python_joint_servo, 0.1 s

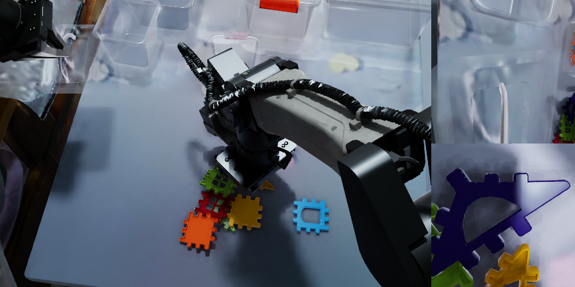R joints 32 123 88 -56 0 -11, 337 -19 13, 0 0 -100, 68 -73 0, 31. L joints 14 129 131 -84 26 10, 463 266 173, 22 -40 -89, -2 -91 41, 5. Camera 22 6 726, 46 5 -88, 3 -100 -4
right.servo_j([0.566, 2.142, 1.543, -0.976, 0.003, -0.188])
right.gripper.move(0.031)
left.servo_j([0.242, 2.251, 2.282, -1.469, 0.458, 0.176])
left.gripper.move(0.005)

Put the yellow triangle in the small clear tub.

right.servo_j([0.562, 2.120, 1.593, -1.049, 0.003, -0.175])
right.gripper.move(0.026)
left.gripper.move(0.000)
